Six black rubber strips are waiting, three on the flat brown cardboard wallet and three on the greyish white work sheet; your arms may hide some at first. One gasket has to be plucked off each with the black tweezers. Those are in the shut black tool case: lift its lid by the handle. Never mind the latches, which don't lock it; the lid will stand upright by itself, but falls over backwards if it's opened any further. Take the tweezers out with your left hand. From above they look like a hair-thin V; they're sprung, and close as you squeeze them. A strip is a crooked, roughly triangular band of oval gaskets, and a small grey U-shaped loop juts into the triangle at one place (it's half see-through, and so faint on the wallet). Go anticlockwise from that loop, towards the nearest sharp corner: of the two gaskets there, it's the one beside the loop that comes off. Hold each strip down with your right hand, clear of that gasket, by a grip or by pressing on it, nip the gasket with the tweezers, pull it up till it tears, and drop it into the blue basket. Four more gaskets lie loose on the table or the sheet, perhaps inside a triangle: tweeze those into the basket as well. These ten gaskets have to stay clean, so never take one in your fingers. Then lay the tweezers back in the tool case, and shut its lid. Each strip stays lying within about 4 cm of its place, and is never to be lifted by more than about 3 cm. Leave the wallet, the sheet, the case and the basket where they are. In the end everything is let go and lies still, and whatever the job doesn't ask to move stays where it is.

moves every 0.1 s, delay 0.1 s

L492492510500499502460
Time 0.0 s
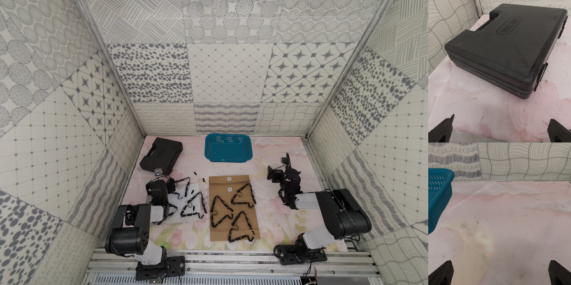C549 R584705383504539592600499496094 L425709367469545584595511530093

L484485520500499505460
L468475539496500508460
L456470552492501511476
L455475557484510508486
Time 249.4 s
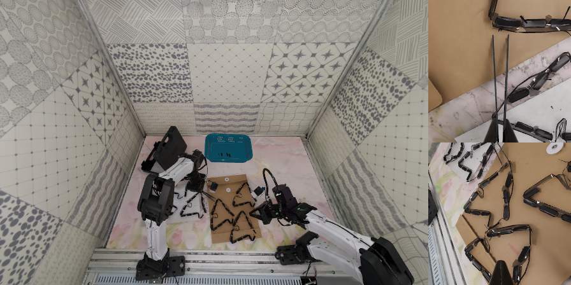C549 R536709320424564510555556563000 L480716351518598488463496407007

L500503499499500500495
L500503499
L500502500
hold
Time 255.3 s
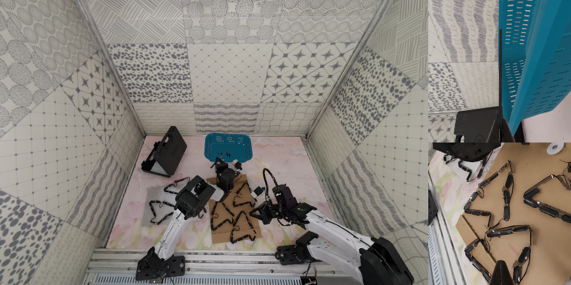C549 R536709320424564510555556563000 L505706397471505596504600496002

L502475504508499493500
L501481502506500495500
L501487501503500497500
L501492500
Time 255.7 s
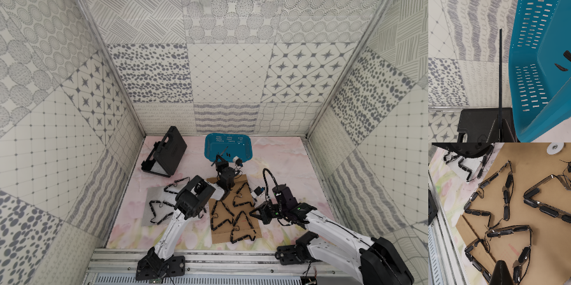C549 R536709320424564510555556563000 L505702398470500596509600502002

L500493500
L500493500
L500494500
L500495500
L500497500
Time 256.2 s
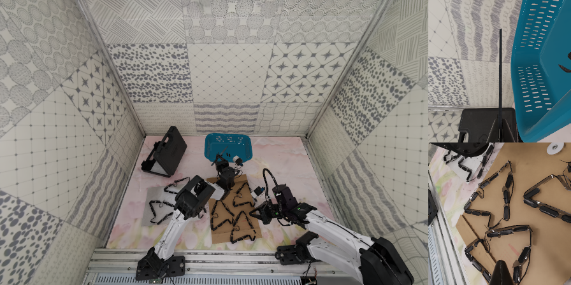C549 R536709320424564510555556563000 L505700398470500596510599503002

hold
L500502500
L500503500
L500503500
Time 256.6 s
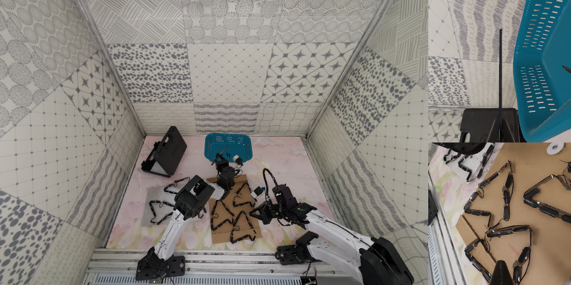C549 R536709320424564510555556563000 L505699398470500596510599503002

L500502500
hold
hold
hold
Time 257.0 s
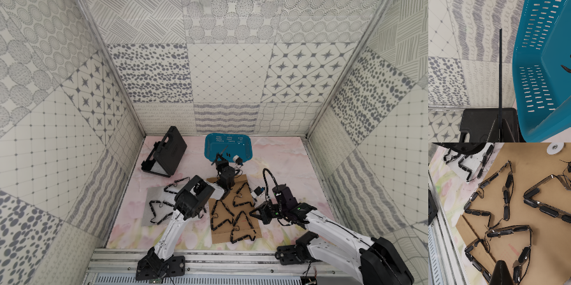C549 R536709320424564510555556563000 L505700398470500596510599503002

L500501500500500501514
L500501500500500501507
hold
hold
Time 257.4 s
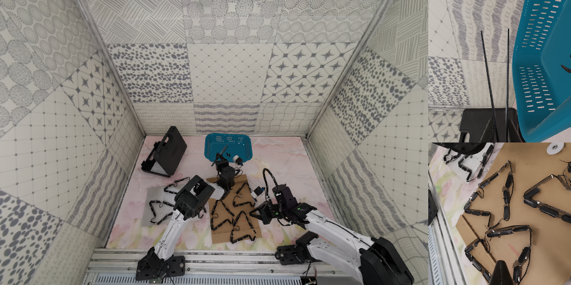C549 R536709320424564510555556563000 L505700398470500596510599503008

hold
hold
hold
hold
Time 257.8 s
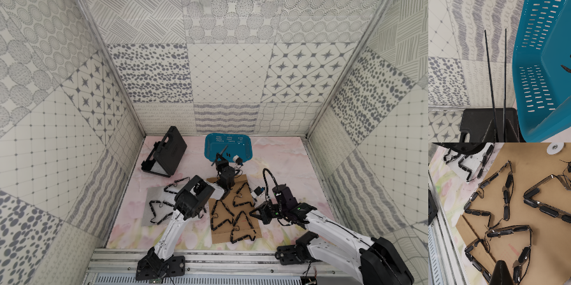C549 R536709320424564510555556563000 L505700398470500596510599503008

hold
hold
hold
hold
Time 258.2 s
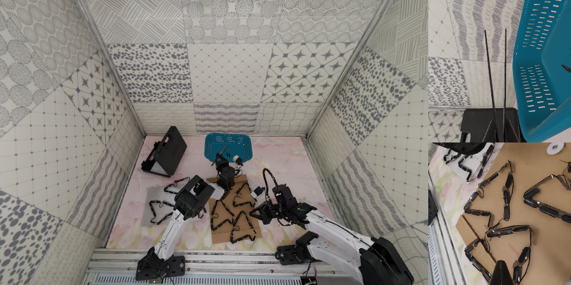C549 R536709320424564510555556563000 L505699398470500596509599503008

hold
L500502500
L500502500
L500502500
L500502500
L500502500
L500502500
L500502500
L500494500498501495500
L500485500496501489500
L500484500490503482500
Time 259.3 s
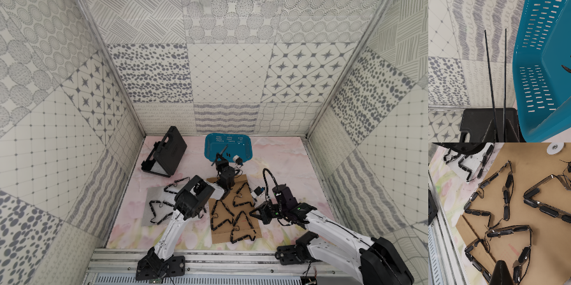C549 R536709320424564510555556563000 L505700398470502595511599501008

L500481500486504476500
L500486500482505472500
L501496500477506470500
L498506499474506470500
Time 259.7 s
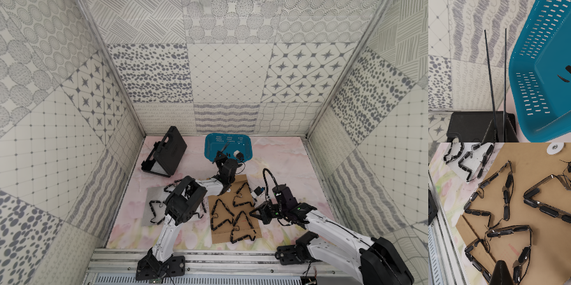C549 R536709320424564510555556563000 L507691398478520596535593489008

L496511496472506470500
L497510493471506470500
L500507492471506469500
L501500489471506468500
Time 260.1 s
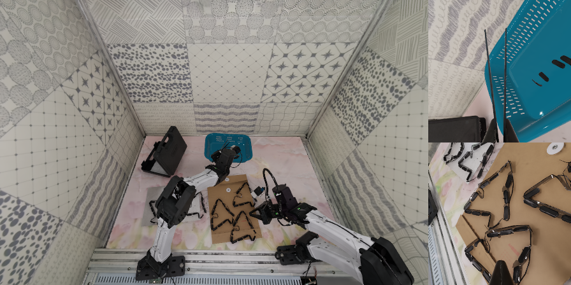C549 R536709320424564510555556563000 L506693399493547588557574465008

L501496485471505468500
L500491477470505469500
L500486471470504470500
L498478458469507475500
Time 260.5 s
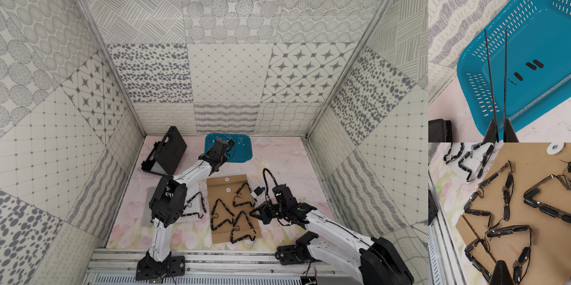C549 R536709320424564510555556563000 L504691398513567573573543447008

L496472447469510479500
L494477449479514495500
L493484454490518508500
L490498464499520520500
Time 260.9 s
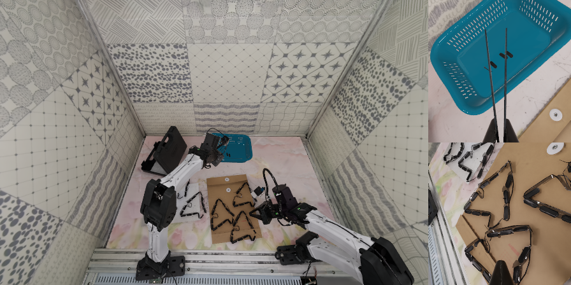C549 R536709320424564510555556563000 L502684388526578557571524434008

L487508470503521527500
L480518467501521531500
L471522466498521533500
L462521454488519526500
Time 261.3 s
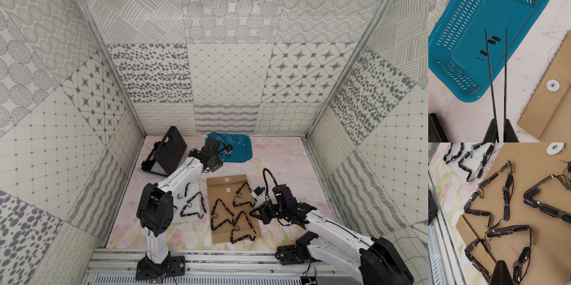C549 R536709320424564510555556563000 L500689379518583553548540422008

L457520442478517519500
L458518430471517514500
L459517422467518511500
L465519425471523513500
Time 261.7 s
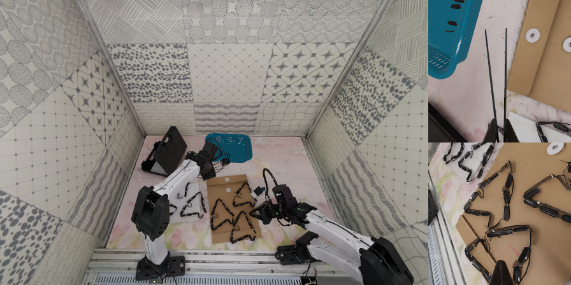C549 R536709320424564510555556563000 L490694365510593534528530409008

L470521431475528515500
L476523446482530517500
L480525458487531518500
L483524470490526516500
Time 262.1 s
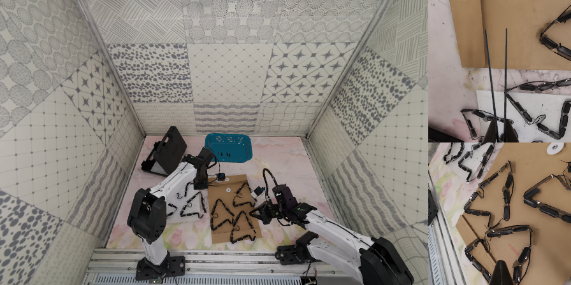C549 R536709320424564510555556563000 L484702351502599516501516401008

L486524477491521514500
L487517484492513511500
L489514486492508508500
L490511486493505506500
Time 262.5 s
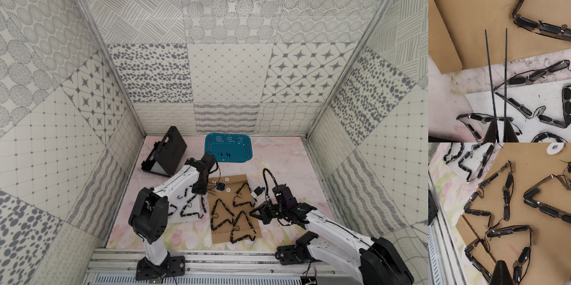C549 R536709320424564510555556563000 L482706349496599514484513402008

L491508486493503505500
L492508486493502505500
L492507486493502504500
L493507488494501504500
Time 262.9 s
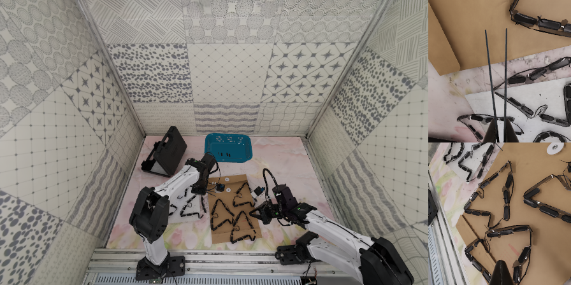C549 R536709320424564510555556563000 L482706348495599513482512402008

L494506489495501503500
L496503493496500502500
L498501496
hold
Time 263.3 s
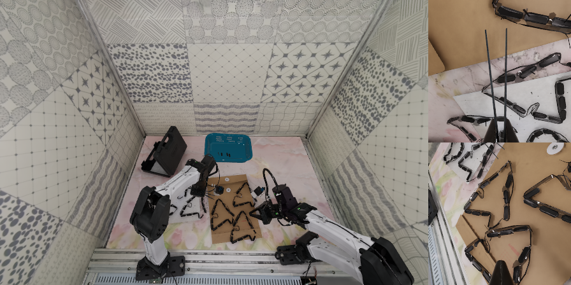C549 R536709320424564510555556563000 L480708346492599509481507402008

hold
L501499502
L501499502
L501498502
L501499502
L501499502
L501499502
L501499502
L501499502
L502502501500500500500
L503506500499501500500
L503508499498501501500
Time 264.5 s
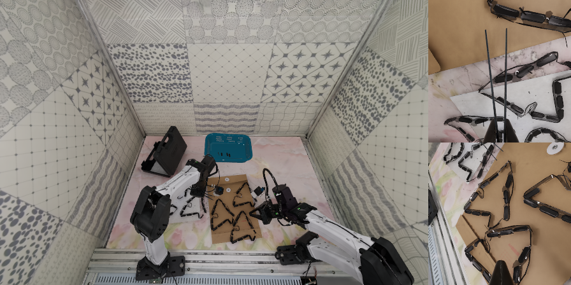C549 R536709320424564510555556563000 L480709345492599508481506402008

L503508499
L504505499
L503502500
L503501500
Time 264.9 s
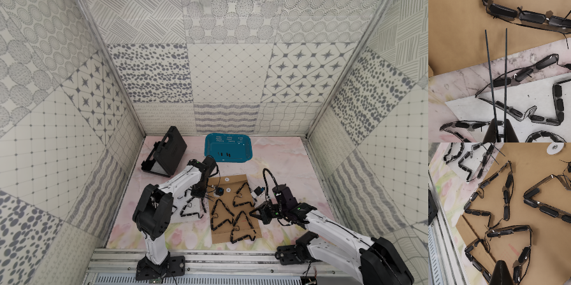C549 R536709320424564510555556563000 L480710345491599506480504402008

L502501500
L502501500
L502501500
L502501500
L501501499
hold
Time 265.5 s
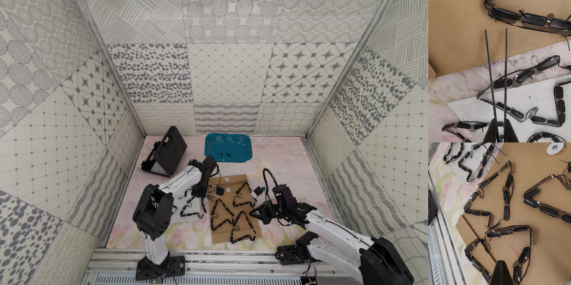C549 R536709320424564510555556563000 L481710345491599507480505402008

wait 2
L500501498
hold
L499503498498502501500
L499505498497504501500
L499504498497504501500
L499503499498503501500
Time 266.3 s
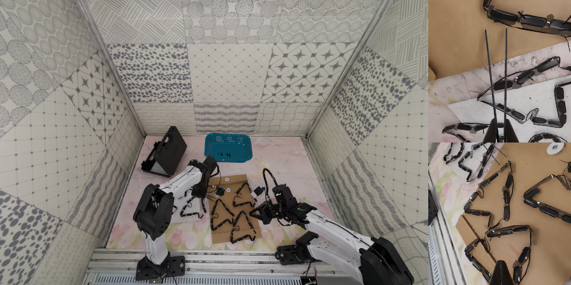C549 R536709320424564510555556563000 L481711345491599506478504403008

hold
hold
hold
L499500499
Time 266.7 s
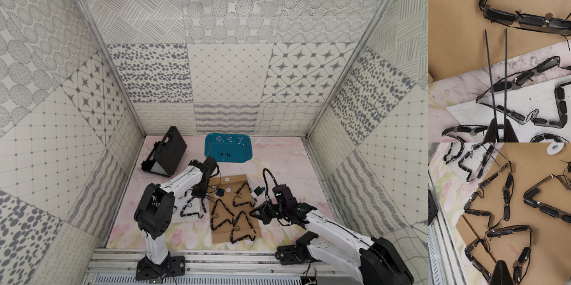C549 R536709320424564510555556563000 L481712345491599506477503403008

L499501499
hold
hold
hold
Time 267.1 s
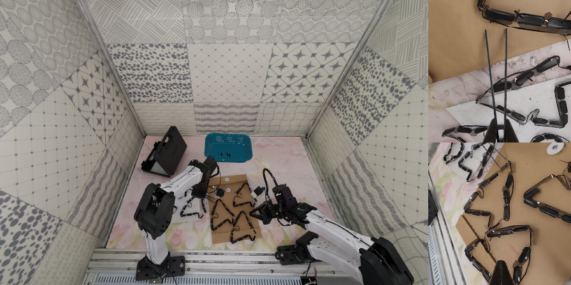C549 R536709320424564510555556563000 L481712345490599505476502403008

hold
hold
L500501500
L500501500499498500500
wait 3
L501498501
L501498501
L501498502
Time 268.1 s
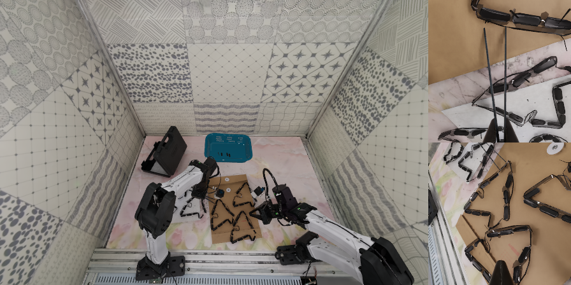C549 R536709320424564510555556563000 L481713344490599503477501403008

L501498502
hold
hold
hold
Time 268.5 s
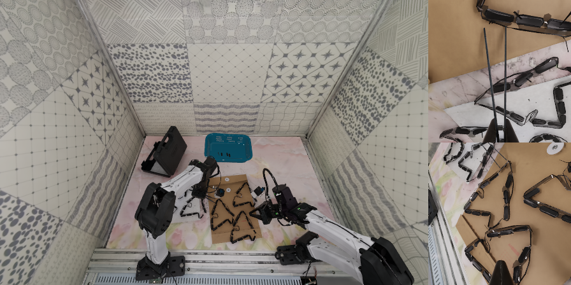C549 R536709320424564510555556563000 L481712345490599504478502403008

hold
L499501500
L499502500
L498503500
L498504500500500501500
L498504500
L497505500
L497505500
L497505500
L497505500
L497505500
L497505500
L498503500
L498502501
hold
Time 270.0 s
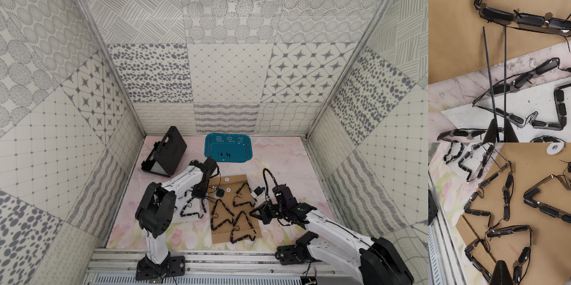C549 R536709320424564510555556563000 L481713345490599504478501403008

hold
hold
hold
hold
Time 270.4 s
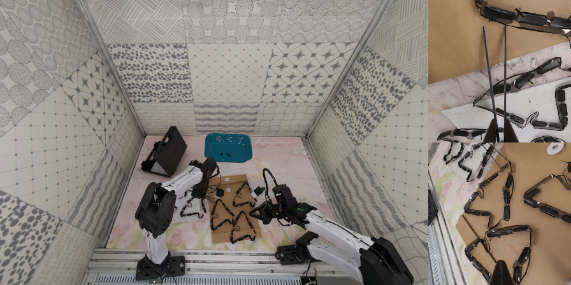C549 R536709320424564510555556563000 L481713345490599504478502402008

L499499500
L498499500499499501500
L498498499
L497498499
L498497499
L499497499
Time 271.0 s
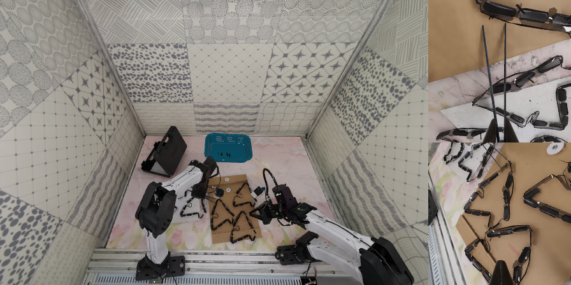C549 R536709320424564510555556563000 L480714345489599504478501402008

L499497499
L500497499
L500497499
L500497499
L500497500
L501497501
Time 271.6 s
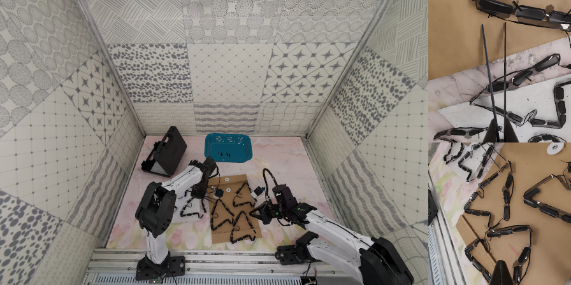C549 R536709320424564510555556563000 L479714344488599502478500402008

L501497502
L501498502
L501498502
hold
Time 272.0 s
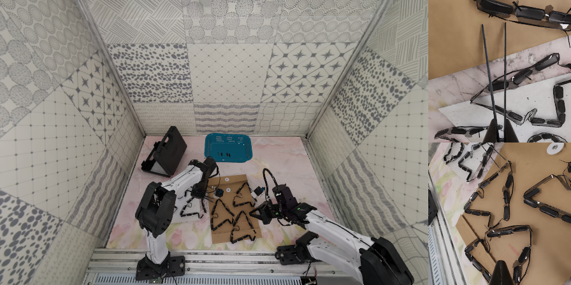C549 R536709320424564510555556563000 L480713345488599503479500402008

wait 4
L500501499
L500502499500499500500
L500504499
L500505499499498500500
L500505499
L500506498499497501500
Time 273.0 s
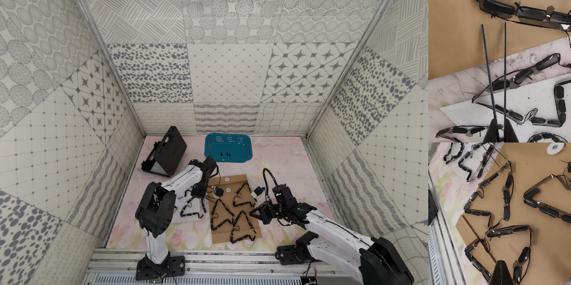C549 R536709320424564510555556563000 L480713345489599503479501402008

L500506498
L500506498
L500505499
L500505499
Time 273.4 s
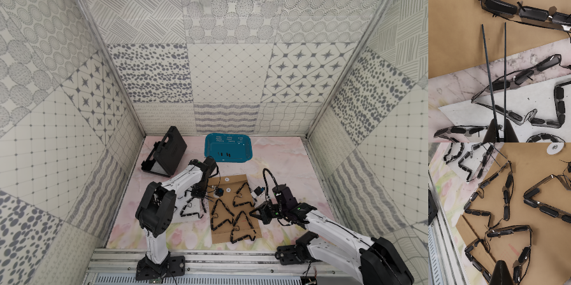C549 R536709320424564510555556563000 L480713345488599503481500402008

L500505499
L500503499
hold
hold
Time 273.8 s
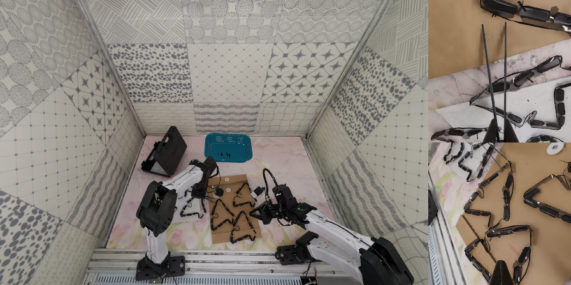C549 R536709320424564510555556563000 L480714345488599502482499402008

hold
hold
hold
hold
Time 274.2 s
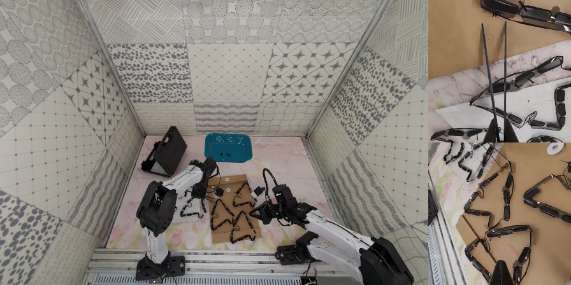C549 R536709320424564510555556563000 L479714345488599502482500402008

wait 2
L500501500
hold
L500501500500500500495
L500501500500500500495
hold
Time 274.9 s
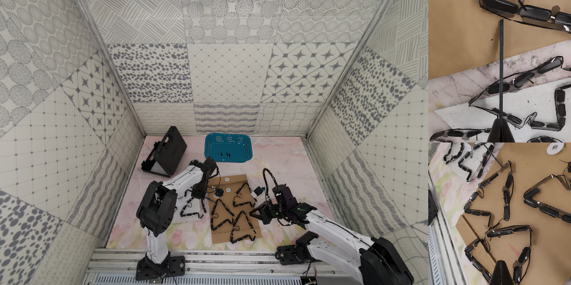C549 R536709320424564510555556563000 L479715345488599502482500402002

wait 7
L501487502504500498500
L502473504508500495500
L510464512513500489500
L518457520518499483500
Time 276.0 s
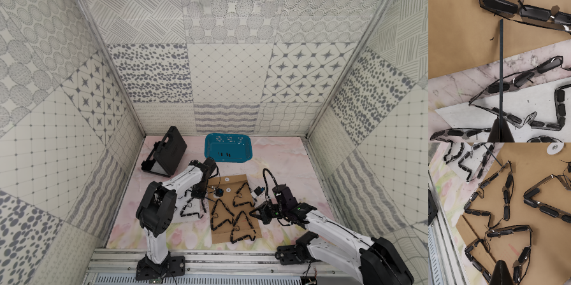C549 R536709320424564510555556563000 L480712345490599505482503402002

L533465533520499477500
L545476543519500473500
L552483553520501471500
L556483561523502470500
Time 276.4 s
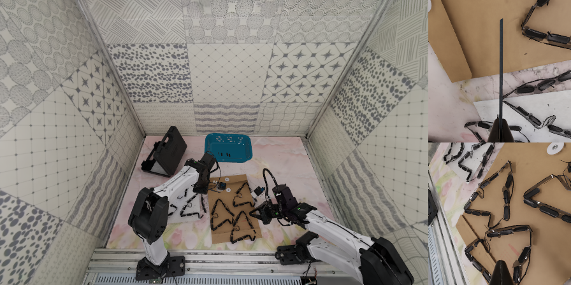C549 R536709320424564510555556563000 L488705354509597522484523404002

L557477568527503472500
L556470572531504473500
L552462575535503478500
L549456577539502481500
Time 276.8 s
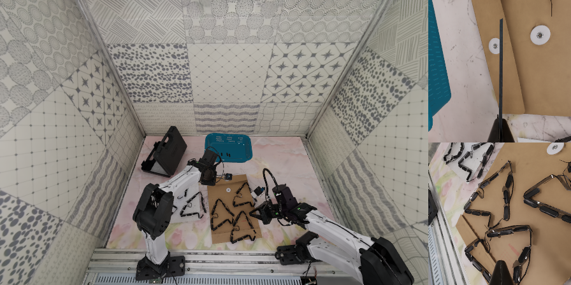C549 R536709320424564510555556563000 L501705370529586542490546412002

L541453576541498488500
L533452574543495493500
L524453567543490499500
L516454562542486502500
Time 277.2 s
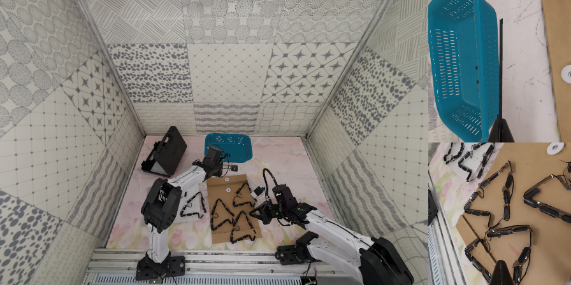C549 R536709320424564510555556563000 L510702387531567567495571430002

L507457554540481504500
L500458548539478504500
L493460538537475504500
L489462531536473503500
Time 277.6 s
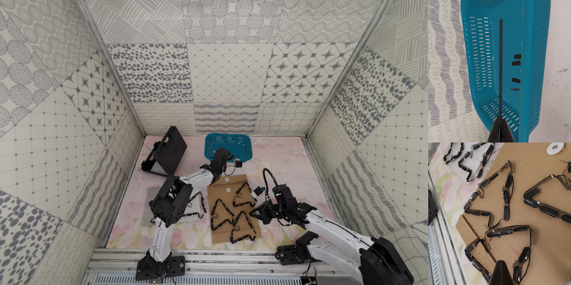C549 R536709320424564510555556563000 L511701398513547587497588453002

L484468520535470501500
L480474511534469499500
L477481501531471495500
L475485494529474492500
